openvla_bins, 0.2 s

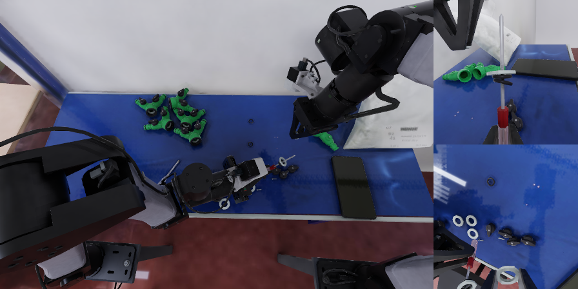R 182 -27 458, -24 44 86, 92 -19 35, 20. L 116 62 488, 94 -25 22, 31 90 -29, 10. Camera 549, -4 -43 -90

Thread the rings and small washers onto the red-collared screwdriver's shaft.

125 136 117 129 126 132 40 128 128 128 128 128 128 0
